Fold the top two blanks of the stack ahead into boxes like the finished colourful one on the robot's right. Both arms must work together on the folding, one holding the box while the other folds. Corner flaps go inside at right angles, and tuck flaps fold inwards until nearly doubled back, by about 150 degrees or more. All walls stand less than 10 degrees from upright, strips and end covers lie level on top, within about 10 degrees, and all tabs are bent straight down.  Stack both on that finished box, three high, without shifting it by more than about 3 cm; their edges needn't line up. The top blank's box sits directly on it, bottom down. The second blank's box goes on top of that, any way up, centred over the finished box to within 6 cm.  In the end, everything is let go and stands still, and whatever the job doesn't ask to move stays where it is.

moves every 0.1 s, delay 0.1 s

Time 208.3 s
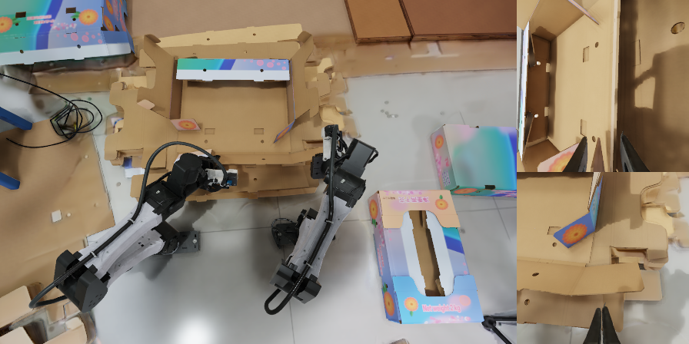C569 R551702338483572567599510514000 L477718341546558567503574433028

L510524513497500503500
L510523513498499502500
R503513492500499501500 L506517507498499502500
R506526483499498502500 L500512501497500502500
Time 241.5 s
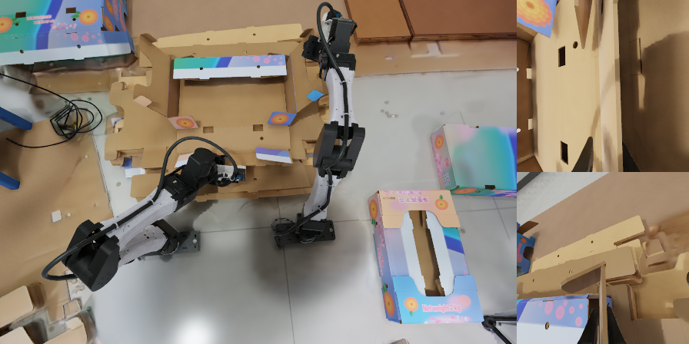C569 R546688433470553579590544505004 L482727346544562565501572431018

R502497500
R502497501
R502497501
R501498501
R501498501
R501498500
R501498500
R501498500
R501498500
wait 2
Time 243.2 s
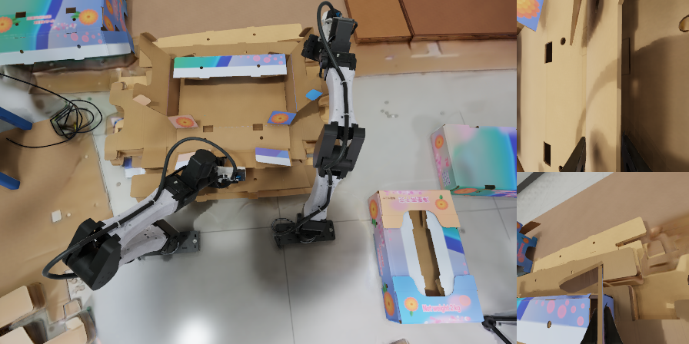C569 R546686433470552580590544505003 L482730344545565561506566425031

L501485508510505506500
R499502500 L501485508510505506500
R499502500 L506484508514502507500
R499502500 L513484508517498507500
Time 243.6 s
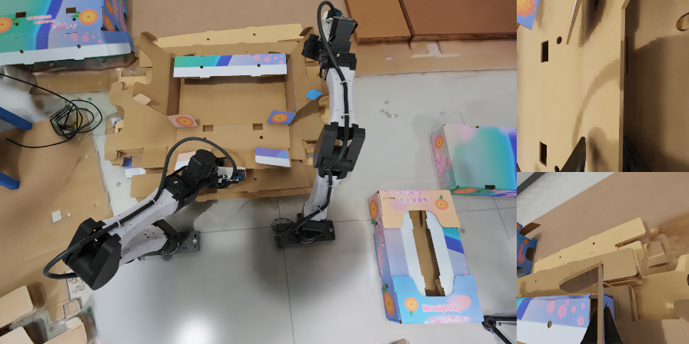C569 R546686433470552580590544505003 L482730344544565562505567426031

R499502500 L515488507517495507496
R499502500 L512495506515491508500
R499502500 L502500506510491507500
R499502500 L495501505506493506500
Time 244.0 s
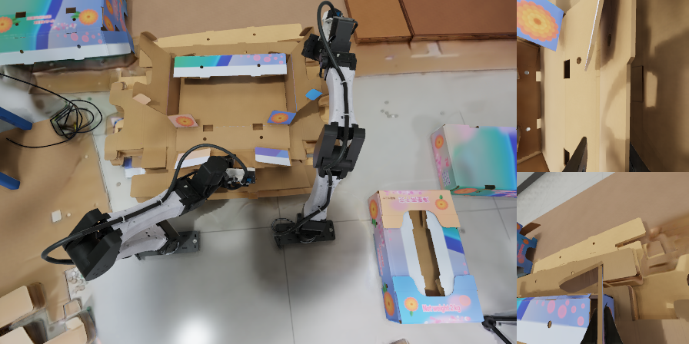C569 R546686433470552580590544505003 L489726345541556572505578437028

R499502500 L493500505504495505500
R499502500 L497501502503498504500
R499502500 L498501502502500504471
R499502500 L499501501502501503471
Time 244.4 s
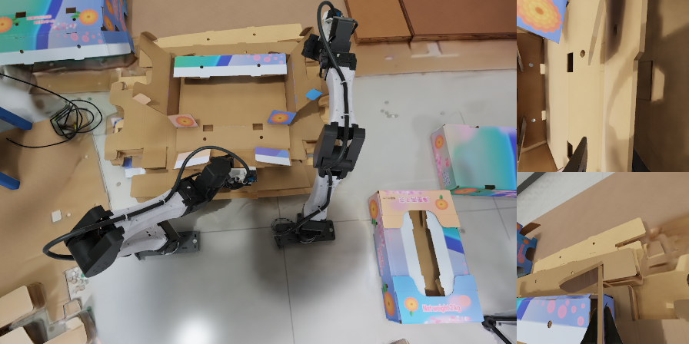C569 R546686433470552580590544505003 L487726347536554576507579440018

R499502500 L499501501502501503492
R499503500
R500502500
R499503500
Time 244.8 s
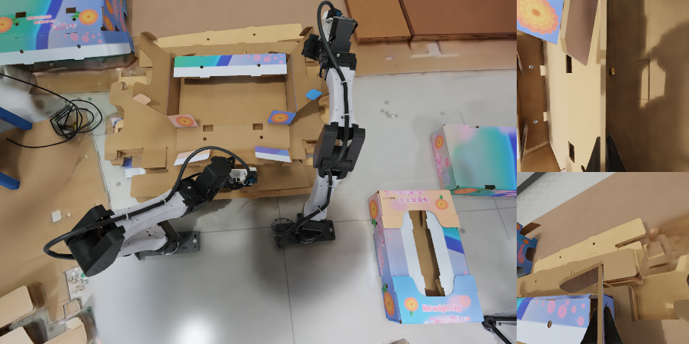C569 R546686433470552580590544505003 L488726347536555576504580441003

R496502500500500497498 L498495502494499500498
R494502499500500494498 L498490503487500500498
R494501499501501491498 L500484505481501499497
R494500498501502489498 L501483506480501498497
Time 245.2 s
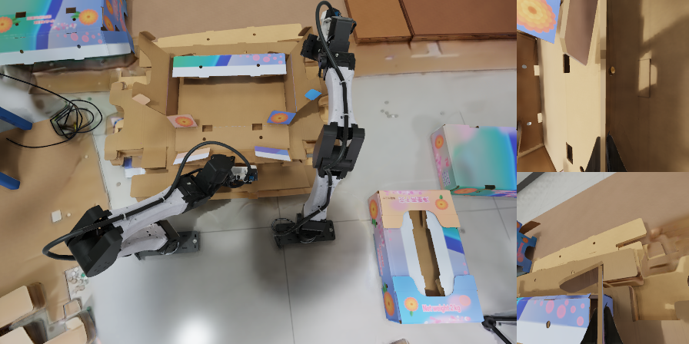C569 R545686433470552580590542506003 L487725347534561571503575434003

R496500497501502487498 L504482507479502497497
R497499496501502487498 L506481508479502496497
R497499496502503487498 L507479509480502494497
R496500495501503487498 L508479509480502494497
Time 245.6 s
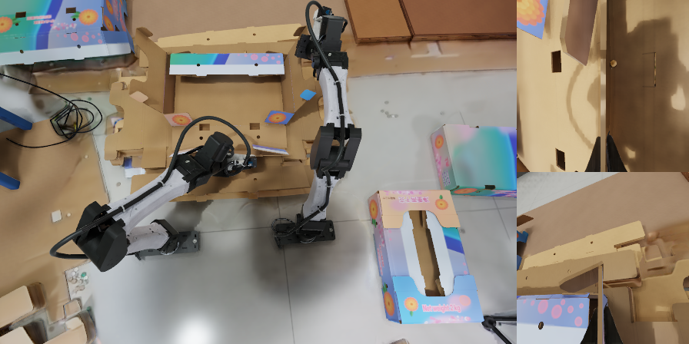C569 R542686433476554581594533507003 L486721349532578554502557418003

R495502495501502487498 L508479509480501494497
R494503496501502487498 L508479511480501494497
R494504496500502488498 L507480512480501494497
R493504496500502488498 L506480513480501494497
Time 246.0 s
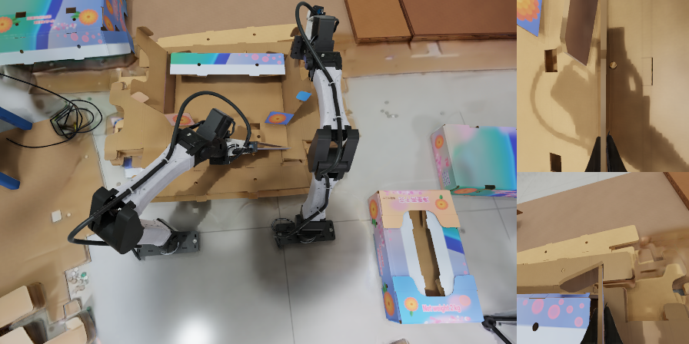C569 R539685432483554582598521506003 L486717351532589534503535406003

R494504496501502489498 L506481513482501494497
R495504496501502490498 L506483513485501494497
R496504496500502491498 L506484511488501494497
R498504496499501493498 L505487508493501495497
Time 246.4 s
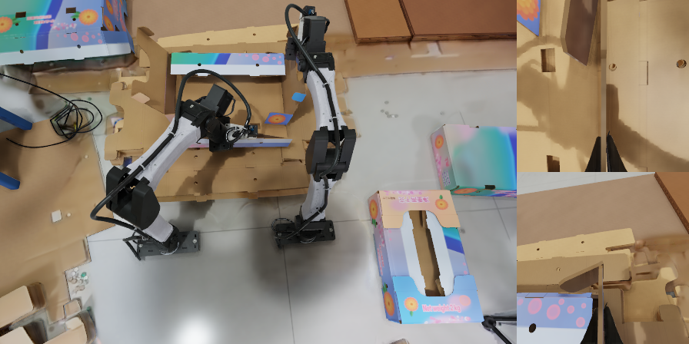C569 R537685432489554583599511506003 L486714355532594515504514401003

R497505496499501494498 L504488508493500495497
R496505496499501494498 L502488508492500496497
R495505495499501494498 L502489509490500496497
R495505495499501494498 L502490509490500496497
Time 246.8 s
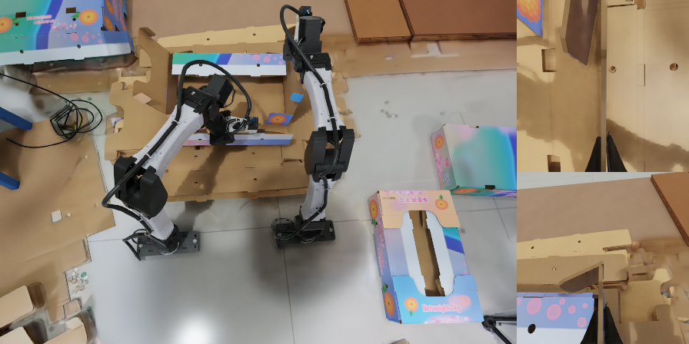C569 R536685432493554584600506505003 L487712357533594506504505400003

R497504496500500495498 L502492507493500496497
R497503496500500497498 L501493505497499496497
R498503496 L501493502499499496497
R497504496 L500493501499499496497
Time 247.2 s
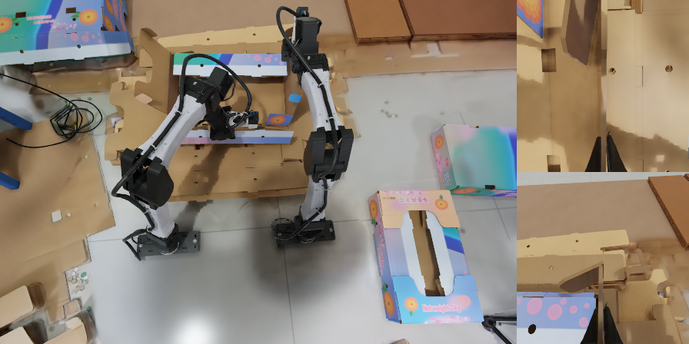C569 R535686432495554584600502504003 L487711358534594500504498400003

R497504496 L500493502499499497497
R497504496 L500493502499499497497
R498503497 L500494502499499497497
R499502498 L500497501
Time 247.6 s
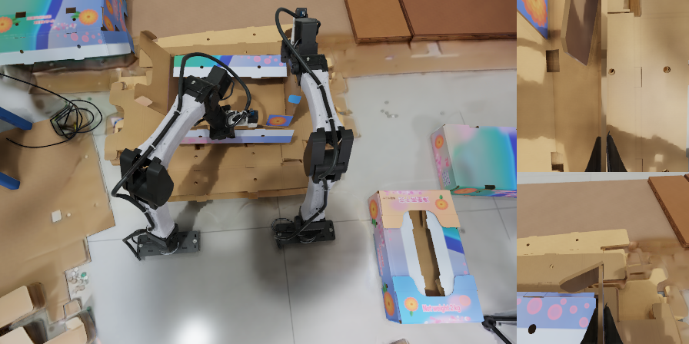C569 R535686431495554584600501505003 L487710359535594499504498400003

hold
hold
hold
hold
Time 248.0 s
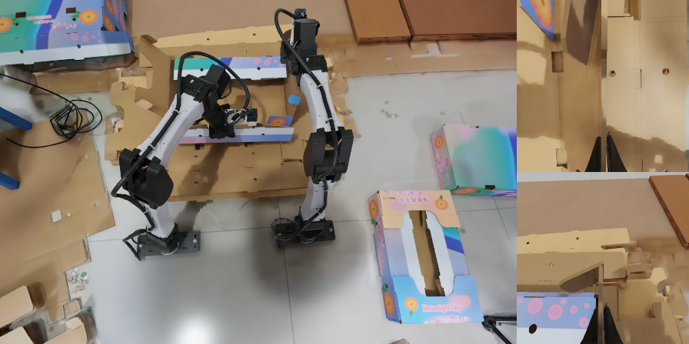C569 R534687430495555584600501505003 L487709359537593499504497400003

hold
L500501500500500500514
L500501500500500500508
L500501500500500500505
L502501499
R501501501 L502501498
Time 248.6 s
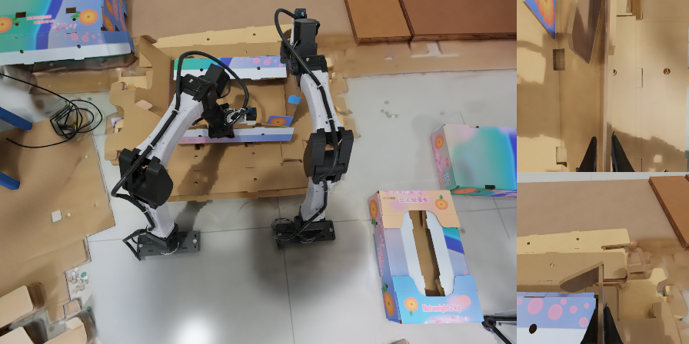C569 R534686430495554584600501505003 L487709359537593499506497400011

L502501498
L502501498
L501499503500502500515
L501497507500501500515
L501496511501501500523
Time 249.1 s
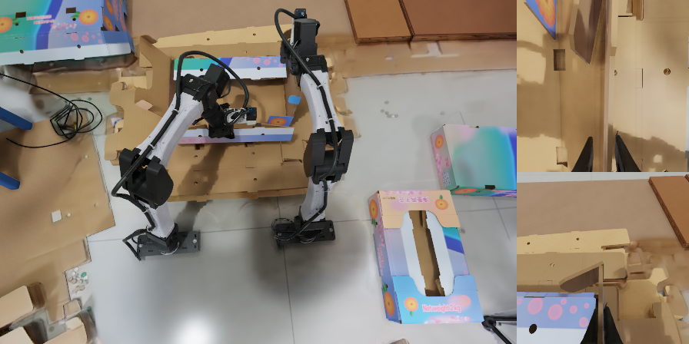C569 R534686430495554584600501505003 L487709360537593500506497400022

L499496512501501500516
L497495512500501500523
L496495513500501500516
L497490520504501500508
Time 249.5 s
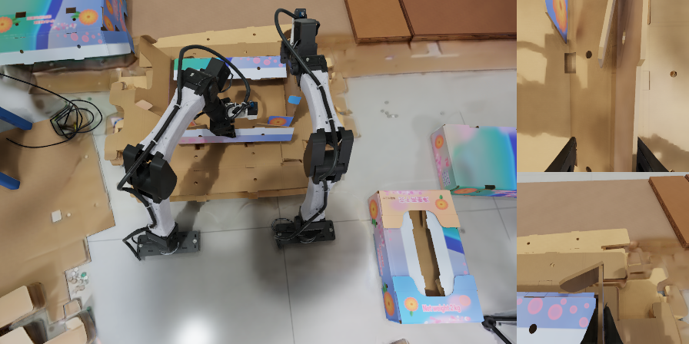C569 R534686430495554584600501505003 L488708364537593500506498400052

L497486525508501500500
L497484528511501501500
L495486529511501501500
L495490529511501502500
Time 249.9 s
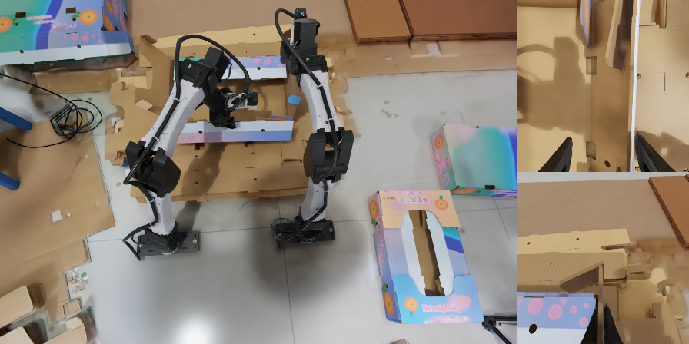C569 R534686430495554584600501505003 L488703371537592508506506400056

L494494529511501502500
L495497521508501502500
L495498519508500502500
L496498519508500501500
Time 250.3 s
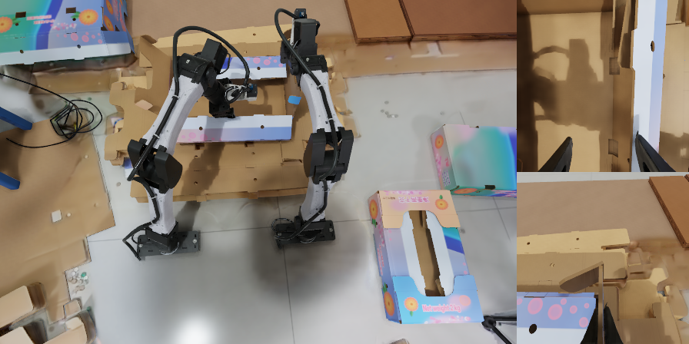C569 R534686430495554584600501505003 L487701379537591517505516401056

L495499519507500501500
L495501513504501502500
L496501512504501502500
L497500512505501501500
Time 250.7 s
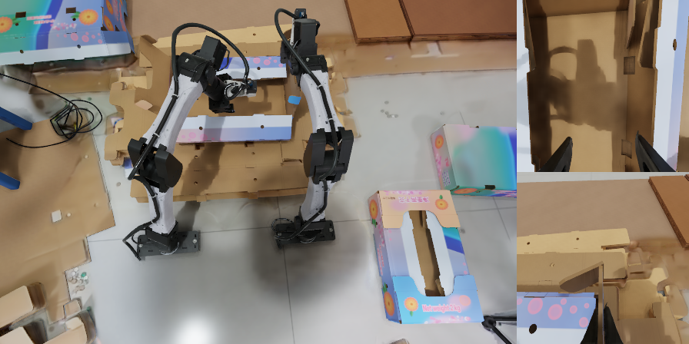C569 R534686430495555584600501505003 L487700384536590523506522403056

L497500513506501501500
L496501511505500501500
L495502510504500502500
L494504506
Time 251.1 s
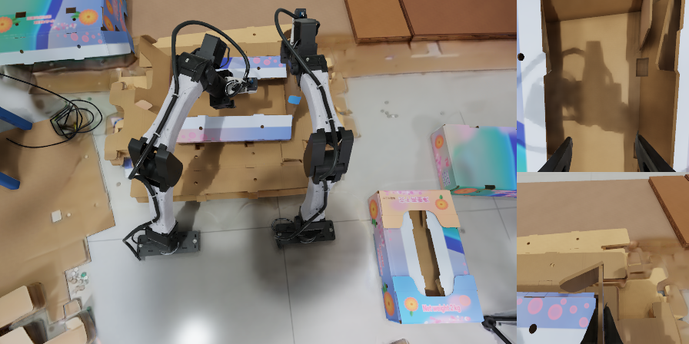C569 R534686430495554584600501505003 L487699388537588529505529405056

L494505503
L495505502
L496505502
L496505502
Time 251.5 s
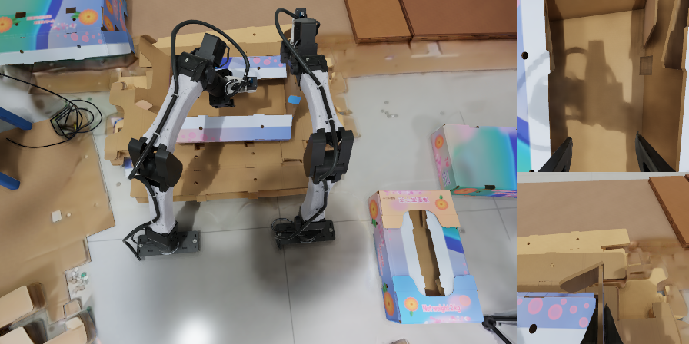C569 R534686430495554584600501505003 L487699389536588530505531405056

L496505501
L497505501
L498505500
L499505499
L499504499
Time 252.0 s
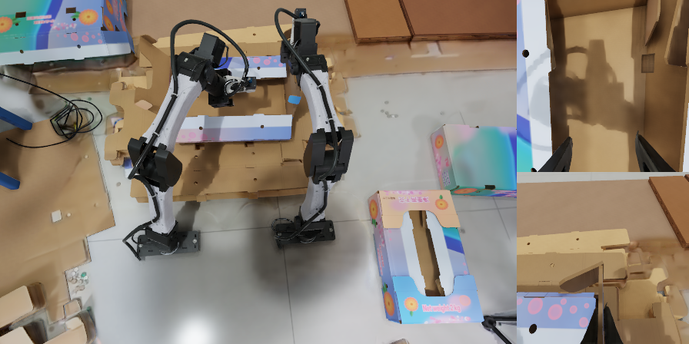C569 R534686430495554584600501505003 L486699389535588531505531405056

L499503500
hold
hold
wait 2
L501504492495500499481
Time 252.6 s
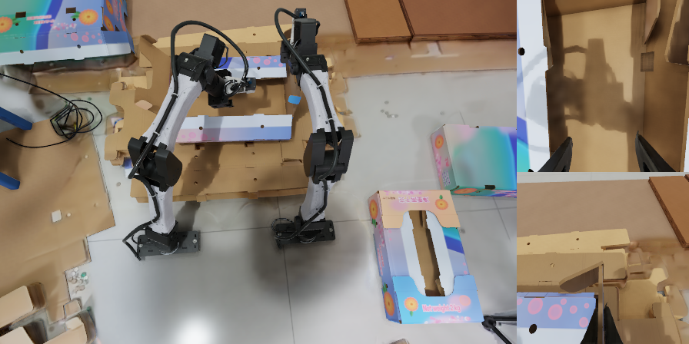C569 R534686430495554584600501505003 L486700389535589530505530405056

L502508484489500499481
L503511478485500498472
L506508479485500496480
L508501480486499494471
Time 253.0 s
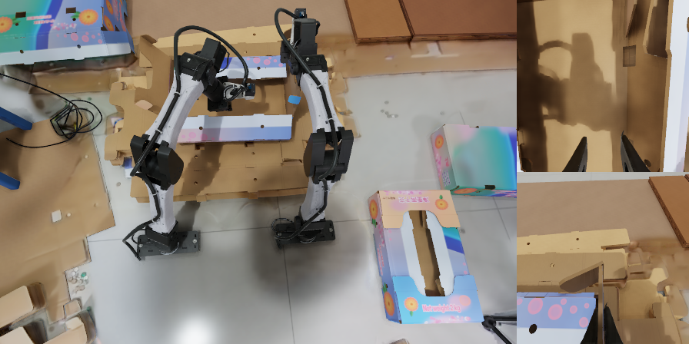C569 R534686430495554584600501505003 L485706383533593517503517402024

L508497480487499494480
L508493483492499494500
L507490486497499494500
L505486485499499495500
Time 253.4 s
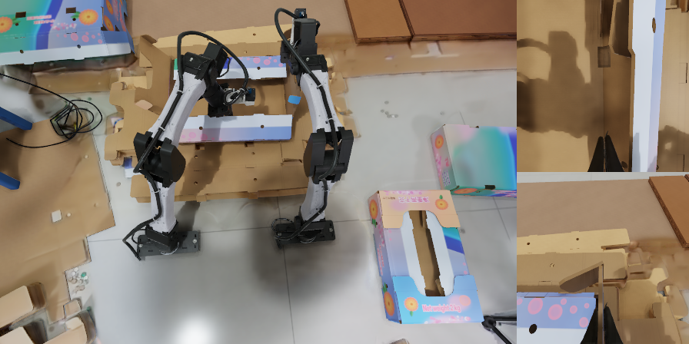C569 R534686430495554584600501505003 L485709377534594504503503400000

L504480483501499496500
L504470483503499496500
L503466482504499495500
L503470485504499496500
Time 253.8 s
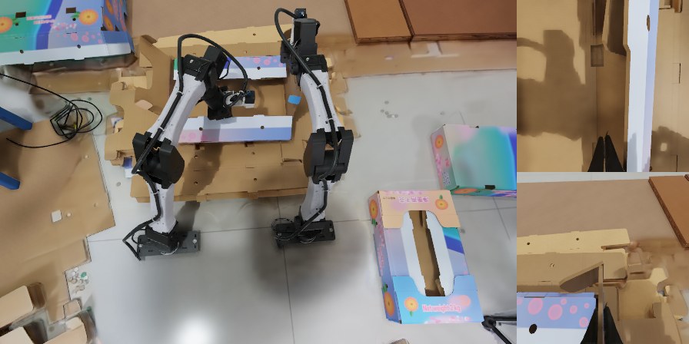C569 R534686430495554584600501505003 L485709375535594502504501400000

L504476487503499496500
L504469491502499497500
L504459494501500497500
L506460500504500496500
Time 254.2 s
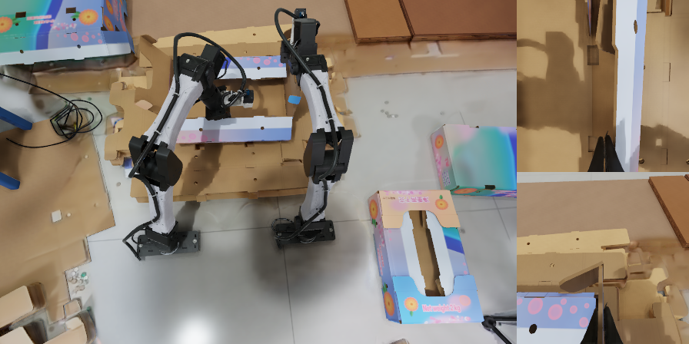C569 R534686430495554584600501505003 L484703372534594502505500400000

L508478504504500496500
L513489485507501497500
L518488470513501497500
L521488457519500497500
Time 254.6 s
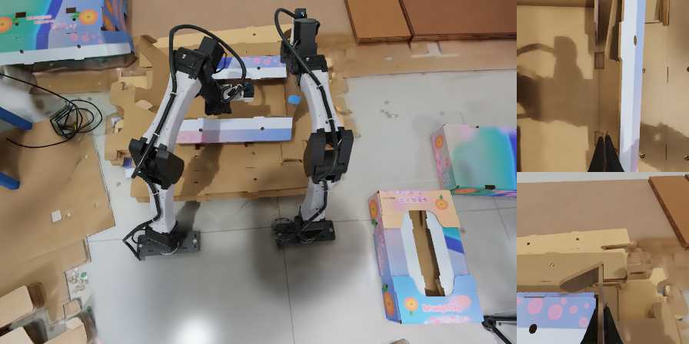C569 R534686430495554584600501505003 L486700373536593507505506400000

L522482455525500497500
L519488458526498498500
L516499463525497499500
L513506466524496500500
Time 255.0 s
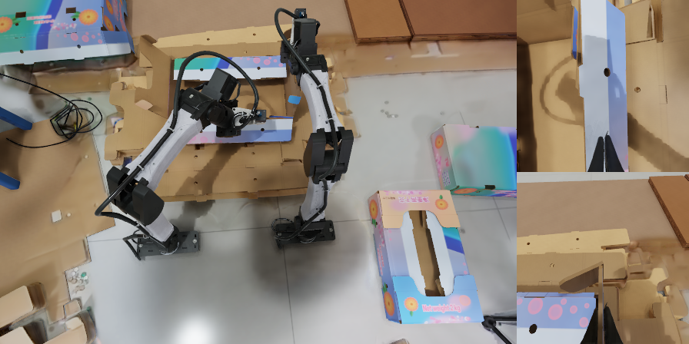C569 R534686430495554584600501505003 L496700361541586531501534406000

L511506468525495500500
L511503470526495500500
L510502473527494499500
L506506480528494499500
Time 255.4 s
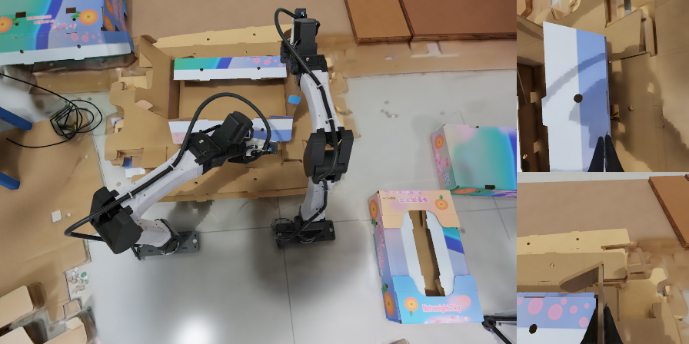C569 R534686430495554584600501505003 L504706350543574552499558419000

L501510486528494499500
L495516495528494500500
L492520500528496501500
L489525505528498502500
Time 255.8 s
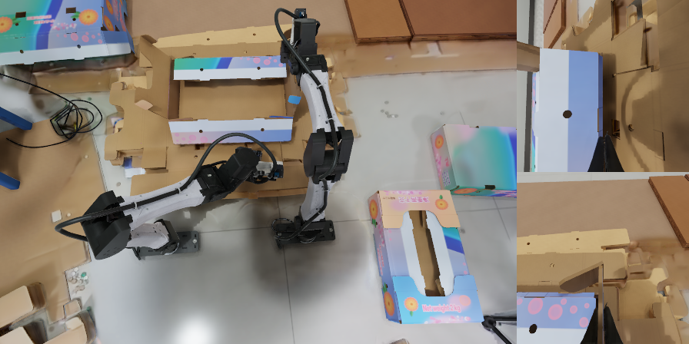C569 R534686430495554584600501505003 L509712346546552572504580440000

L489530507527499505500
L490535519522500508500
L491536530517500510500
L494522524510501509500
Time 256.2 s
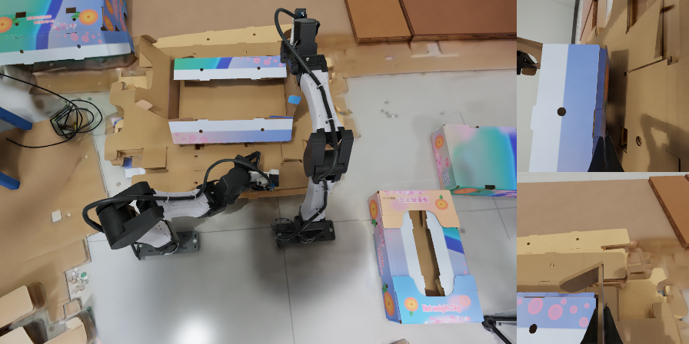C569 R534686430495554584600501505003 L507721351547526585508594467000

L498511510504502508500
L503498499502504503500
L504494499
L503494499
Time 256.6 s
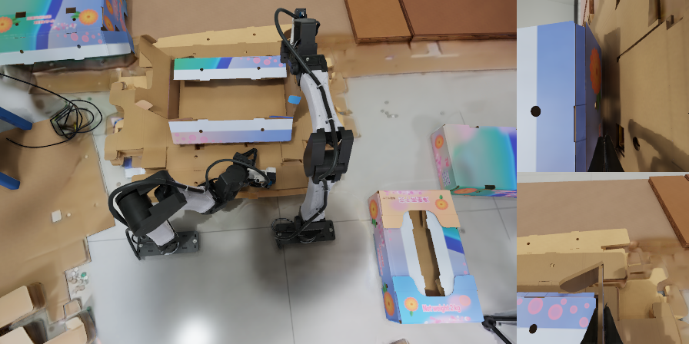C569 R534686430495554584600501505003 L506727355545525586500596472000

L502494500
L502494500
L501494500
L501494500
